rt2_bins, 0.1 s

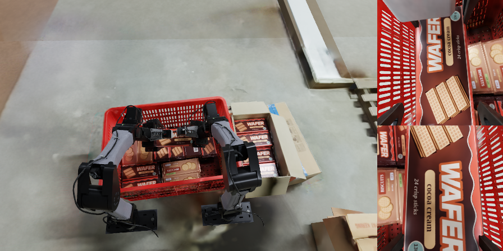R 340 -74 381, 21 53 -82, 97 -3 23, 76. L 337 60 413, 24 -58 -78, -94 6 -33, 92. Camera -86 -44 1294, 47 -2 -88, -7 -100 -1

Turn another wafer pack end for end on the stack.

0 128 128 128 128 128 128 57 128 129 125 128 130 129 0
